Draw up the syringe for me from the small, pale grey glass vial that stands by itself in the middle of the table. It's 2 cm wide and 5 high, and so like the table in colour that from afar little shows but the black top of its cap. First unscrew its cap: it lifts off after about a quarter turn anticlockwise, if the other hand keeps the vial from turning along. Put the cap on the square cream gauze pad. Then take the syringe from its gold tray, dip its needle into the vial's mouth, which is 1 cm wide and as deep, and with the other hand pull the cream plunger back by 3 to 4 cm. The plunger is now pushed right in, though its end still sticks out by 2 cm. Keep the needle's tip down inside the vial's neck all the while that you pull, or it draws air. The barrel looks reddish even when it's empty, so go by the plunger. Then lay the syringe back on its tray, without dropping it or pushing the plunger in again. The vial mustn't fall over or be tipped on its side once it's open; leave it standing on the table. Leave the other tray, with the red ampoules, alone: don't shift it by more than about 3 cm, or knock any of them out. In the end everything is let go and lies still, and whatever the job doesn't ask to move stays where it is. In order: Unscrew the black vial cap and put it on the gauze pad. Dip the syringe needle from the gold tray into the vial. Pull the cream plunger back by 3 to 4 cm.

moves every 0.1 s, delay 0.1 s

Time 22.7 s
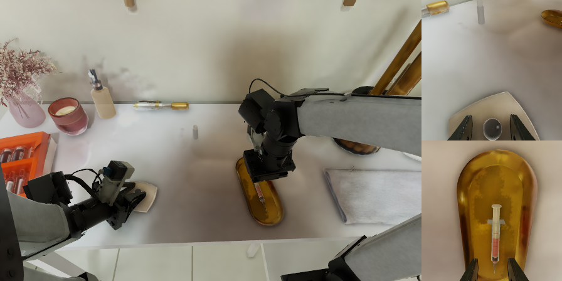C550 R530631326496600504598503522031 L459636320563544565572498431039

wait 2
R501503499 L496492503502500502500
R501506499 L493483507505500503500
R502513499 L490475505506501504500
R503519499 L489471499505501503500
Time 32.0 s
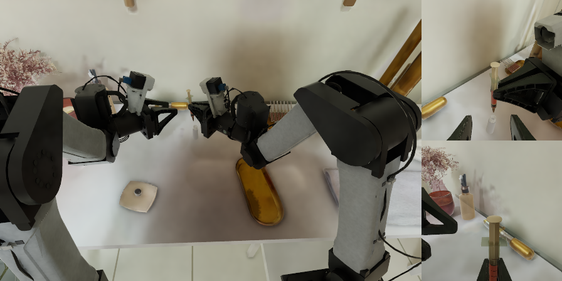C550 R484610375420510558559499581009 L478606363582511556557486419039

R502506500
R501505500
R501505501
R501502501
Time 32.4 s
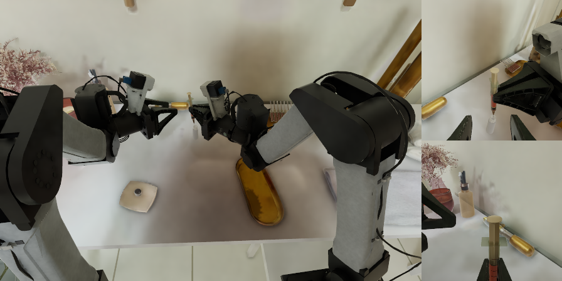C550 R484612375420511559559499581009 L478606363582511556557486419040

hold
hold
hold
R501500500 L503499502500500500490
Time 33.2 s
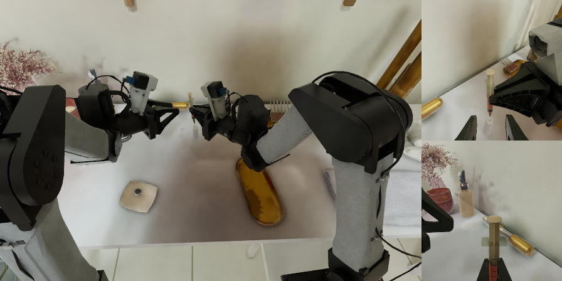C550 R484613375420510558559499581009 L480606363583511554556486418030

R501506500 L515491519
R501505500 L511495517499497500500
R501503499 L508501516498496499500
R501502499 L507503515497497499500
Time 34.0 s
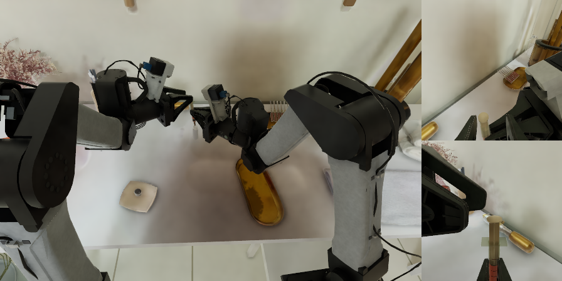C550 R485615375419510558559499581009 L488600368583510555556490418030

L505510513496498499500
L504510512496498499500
L504510511496498499500
L502511510496498499500
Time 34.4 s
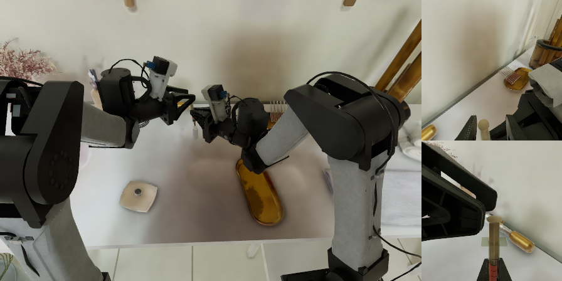C550 R485615375419511558559499581009 L490600370583510555556490418030

L501512509496498499500
L500511508496498499500
L500511508496498499500
L500510508496498499500
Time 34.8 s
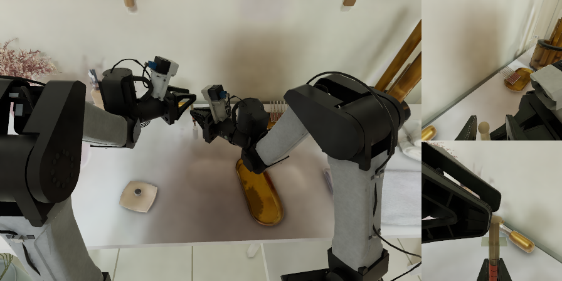C550 R485615375419511558559499581009 L490601370583510555556490418030

L500510508496498499500
L500509506497499499500
L500505504
L500502502
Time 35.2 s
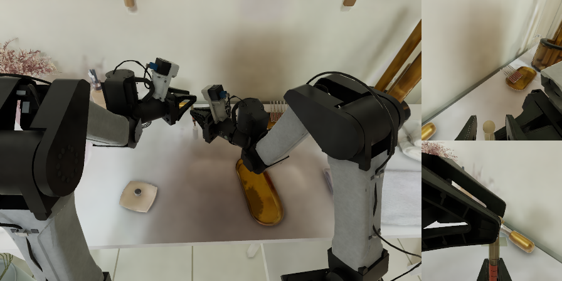C550 R485615375419511558559499581009 L490603372582512556557487419030

hold
hold
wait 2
L500495499502500500500
L499490499
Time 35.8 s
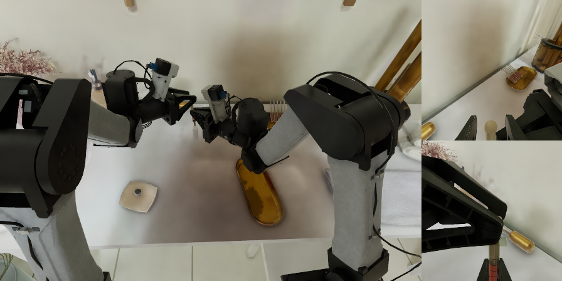C550 R485615375419511558559499581009 L490603372582511556557486419030

L496489499
L493489500502499500500
L493488500
L495488499
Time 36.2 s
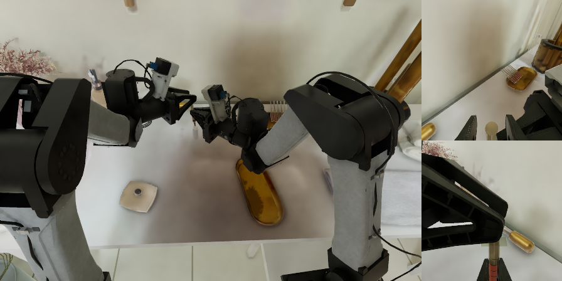C550 R485615375419511558559499581009 L490603372582511556557486419030

L496488498
L498490498
L499493498501500500500
L501496497500501500500
L500496498
L499496498
L498496498
L498496498
L498496498
L498496498
L499496498
L499495498
L500495498
L500495498
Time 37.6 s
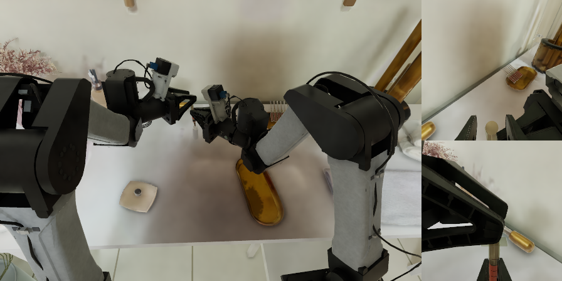C550 R485615375419511558559499581009 L490603372582512556557486419030

L501495498
L501495498
L500498499
hold
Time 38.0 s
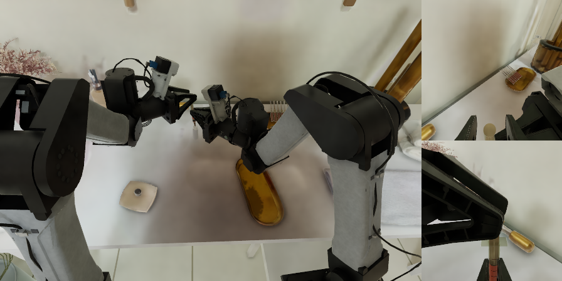C550 R485615375419511558559499581009 L490602372582511556557486419030

hold
hold
L500504501499500500489
L499507501498500500489
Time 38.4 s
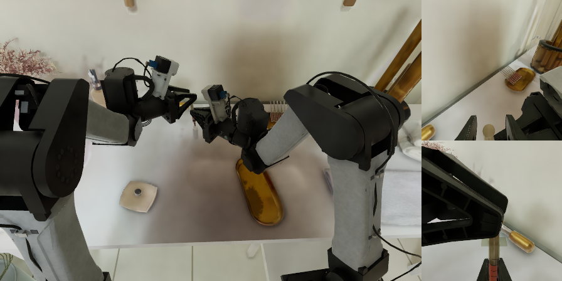C550 R485615375419511558559499581009 L490602372583511555556487419027

L499510502498500500494
L499506502498500500480
L499503502499500500481
L500501500500501500491
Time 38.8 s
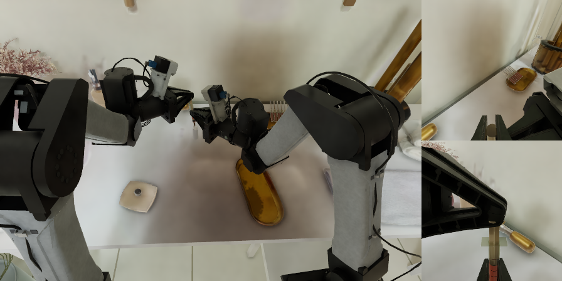C550 R485615375419510558558499581009 L490602372582511556557486419010

L501500500500501500491
L501499500500501500491
L500496500
L500494501
L500491501
L499488501
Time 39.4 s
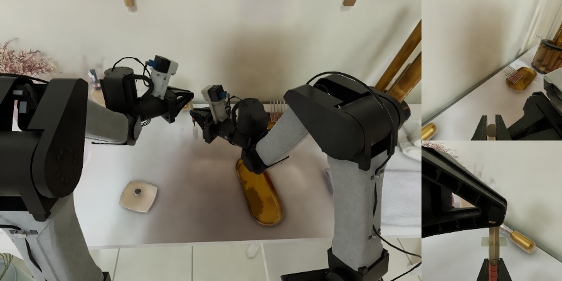C550 R485615375419510558558499581009 L490602372582512556557486419010

L499486501
L499484501
L498482501
L498480501
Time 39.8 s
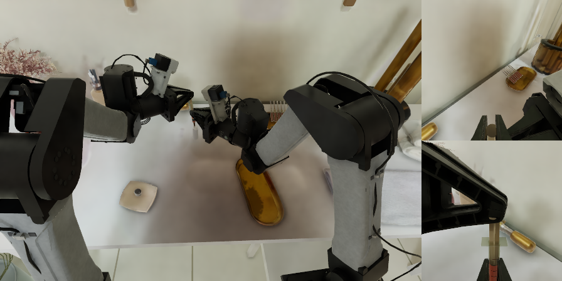C550 R485615374419510558558500581009 L490601372582513556557486419010

L498479501
L498479501
L497479501
L498480501
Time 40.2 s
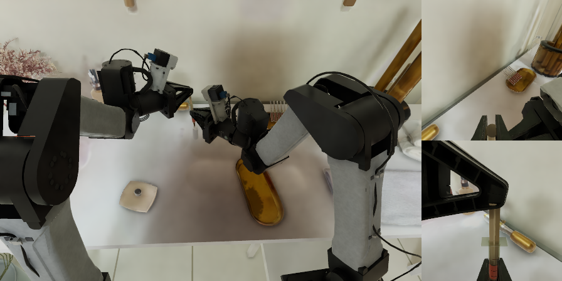C550 R485615374419510558558500581009 L489598373582514556557486419010

L498481501
L498483501
L498484500
L498486500
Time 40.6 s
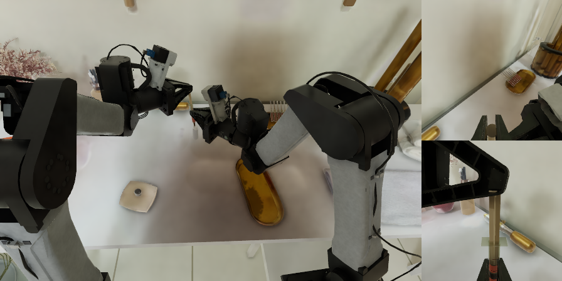C550 R485615374419510558558499581009 L489596373582513556557486419010

L499487500
L499488500
L499488501
L499489501
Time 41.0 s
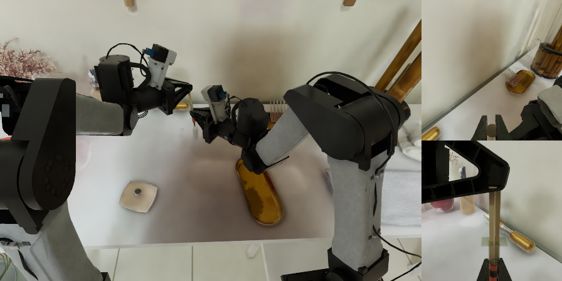C550 R485615375419510558558498581009 L489596373582513556557486419010

L499491500
L500494500
L500496500
hold
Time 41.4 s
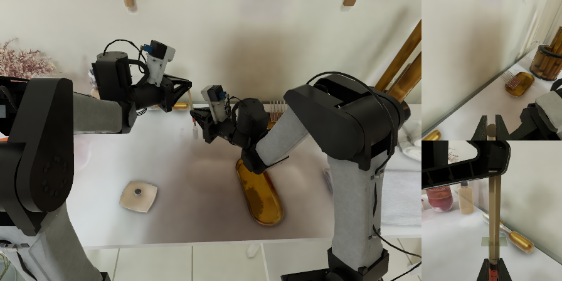C550 R485615375419510558558497581009 L489593373582512555557486419010

hold
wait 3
L501500500500500500525
L500500500500500500525
L500501500500500500517
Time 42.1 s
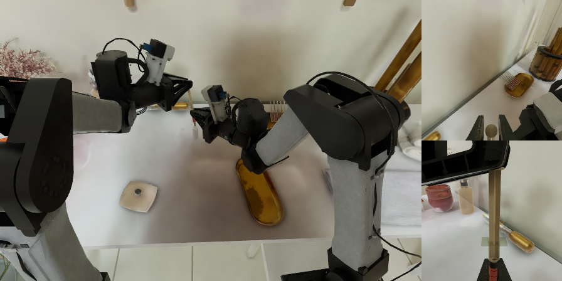C550 R485615375419511558558498581009 L489592373583511555556486418025

L499507502
L499510502
L499509502
L495515497497498501500
L492520492495498500500
L482518485495498500500
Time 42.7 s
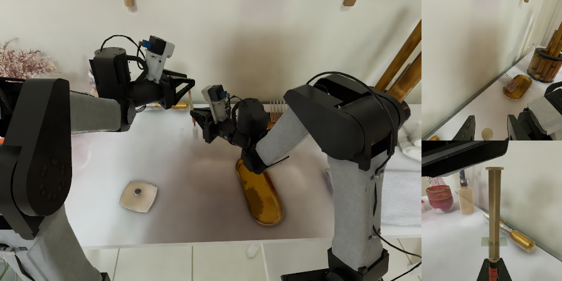C550 R485615375419511558558500581009 L489591372583510554555487418034

L475513478496499500500
R500494500 L471504471
R500488500502500500492 L472500464501503501500
R500486500 L480503468502504501500
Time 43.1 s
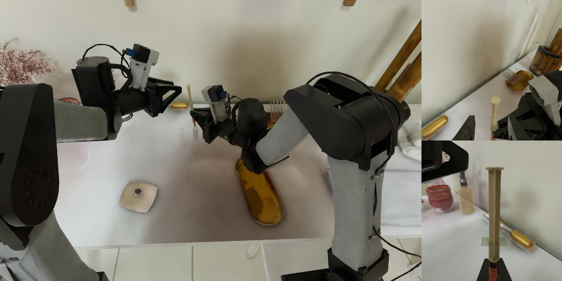C550 R485616375419511558558500581009 L480593367581511557558484420034

R499477502504500502492 L485507465501504501500
R498469504505500502492 L488511459500504501500
R498464505506500503492 L488510457500503501500
R499457503507500503492 L491509462501503501500
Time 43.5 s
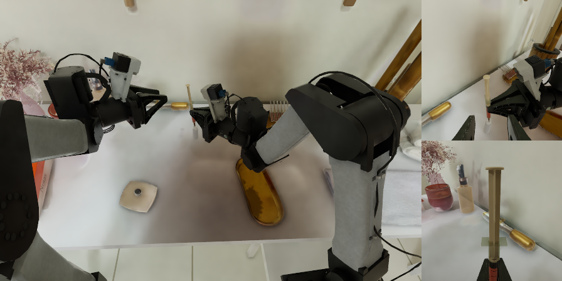C550 R484615375419512558558500581009 L472593357581511557558485420034

R501456500505500502492 L494510466500504500500
R507468487499501499492 L497506479501503500500
R513478476494503496492 L499500490502503501500
R521489468490506493492 L502500495502502501500
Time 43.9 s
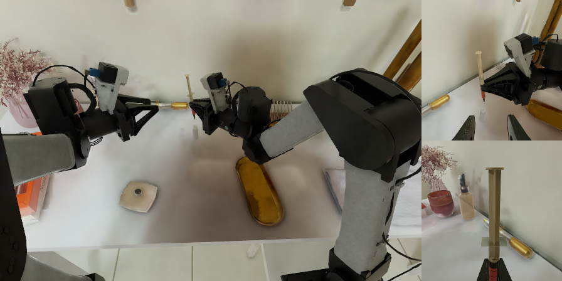C550 R484608375420513558558500581009 L469593350582510557557487419034

R525498467487508492492 L502501496
R528500467487510491492 L501501496
R529501466487510491492 L501501496
R520497476492508494492 L501502496
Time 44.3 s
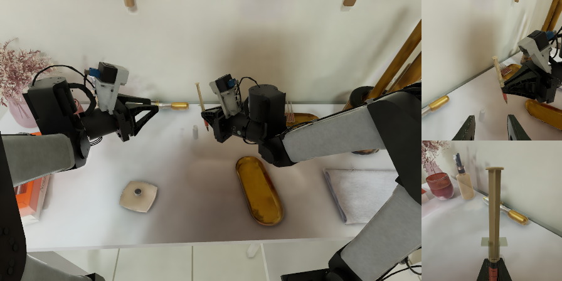C550 R494609364427535559565508575009 L469592350582509556557488419034

R520498477492508495492 L501503497
R523506472487509493492 L500504497
R518504476490507495492 L500504497
R517493479492508496492 L500504498
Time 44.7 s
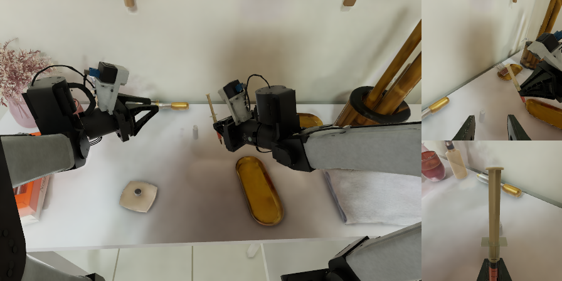C550 R502611356436550558572512569009 L469592349583509555556489418034

R520493476490509494492 L501502499
R524493472488510493492
R524489474489511494492
R515487486494509497492
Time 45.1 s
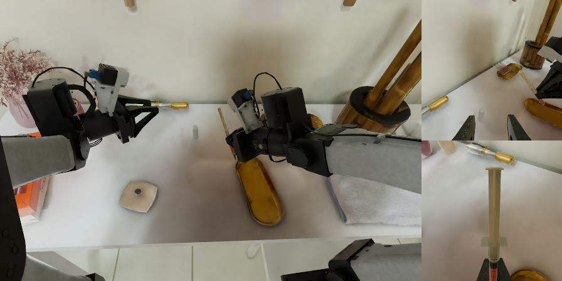C550 R511615345448567552578515560009 L470593349583509555556489418034

R515490485494509496492
R519495480491510494492
R515494484493508496492
R515493486494509496492
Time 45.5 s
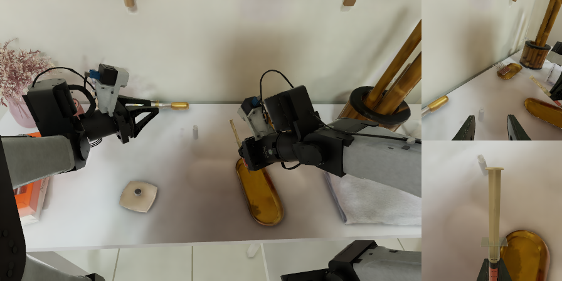C550 R518617337459579545585515551009 L470593349583509555556489418034

R518497481490509494492
R518507480487511492492
R513512487487511492492
R508520492486511491492
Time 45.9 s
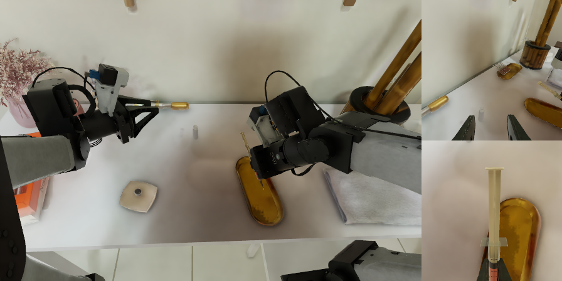C550 R525619330470589534590514541009 L470593349583509555556489418034

R507528493484511489492
R506530493483511489492
R506528494484511489492
R503516497491508493492
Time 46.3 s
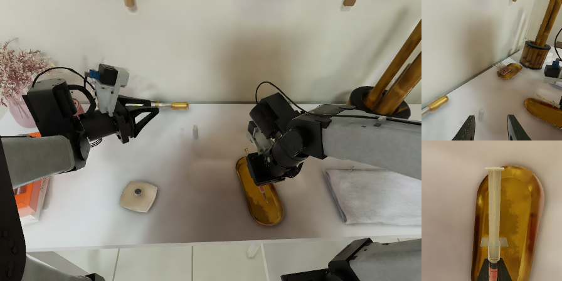C550 R528630326485598516595510529009 L470593349583509555556489418034

R502514498494507495492
R501512499495506495492
R501511498495505496492
R502510496497503496492
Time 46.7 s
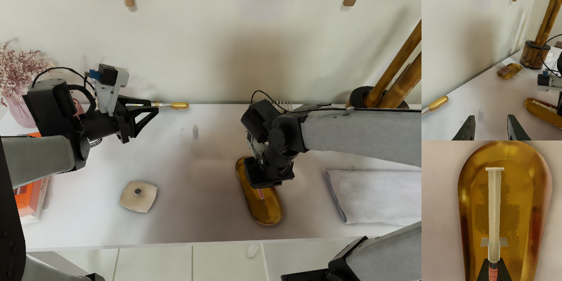C550 R530636325492599507597506522009 L470593349583509555556489418034

R502507496499502497492
R503508495
R503510494499500497492
R504511492498500497492
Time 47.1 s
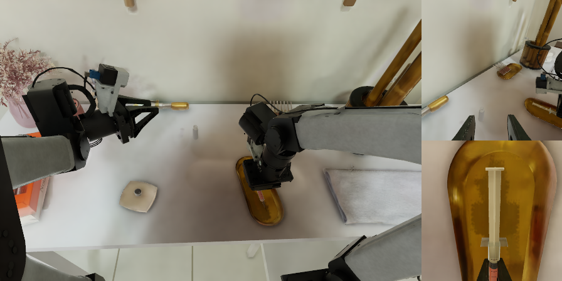C550 R530638325494600505598505520009 L470593349583509555556489418034

R505511491498500497492
R504511492
R503510493
R504509494
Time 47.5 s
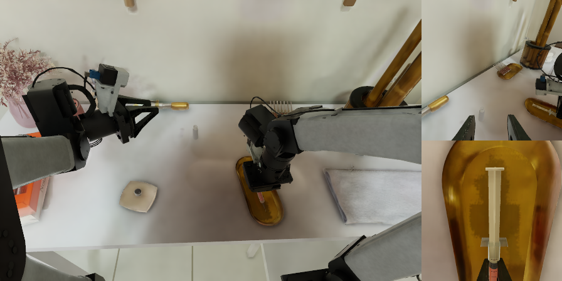C550 R530639324494600504598505520009 L469593349583509555556489418034

R506508494499501498492
R505507495
R505506495
R504506495
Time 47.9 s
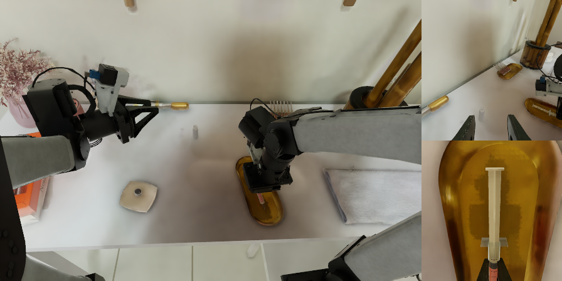C550 R530640324494600504598505520009 L469593349583509555556489418034

R504506495
R504506495
R504506495
R504504495
R502502497
hold
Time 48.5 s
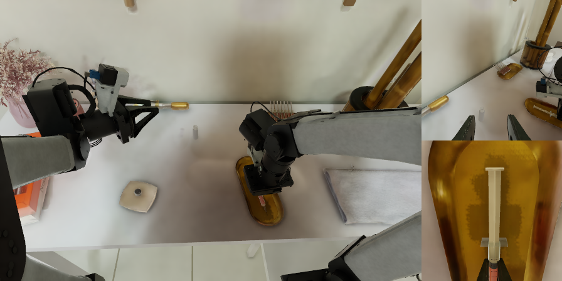C550 R531641323495600503598504520009 L469593349583509555556489418034

hold
hold
hold
hold
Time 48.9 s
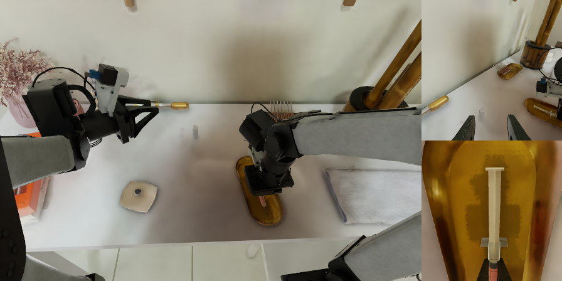C550 R532641323496600503598503519009 L469593349583509555556489418034

hold
R500500500500500500522
R500500500500500500522
R500500500500500500516
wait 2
